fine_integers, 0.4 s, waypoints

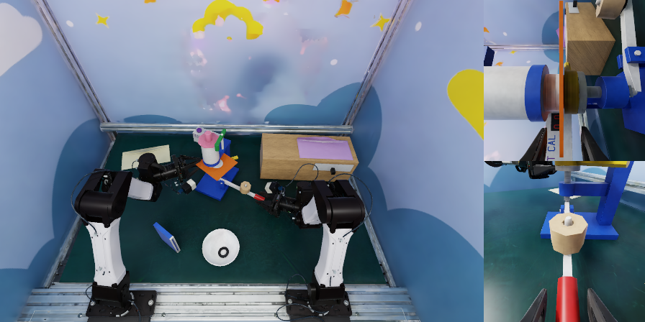R 362 -144 48, 40 88 -25, 91 -41 1, 41. L 456 104 151, 39 -92 0, -1 0 -100, 34. Camera -131 -47 880, 63 -2 -77, -1 -100 2
36158,-14397,4763,-17343,-11291,-13584,4058,45558,10392,15122,-4129,20084,-20013,3390

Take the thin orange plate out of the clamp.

36052,-14566,4150,-17466,-11090,-13317,4024,45033,10039,15240,-3885,20020,-20065,3378
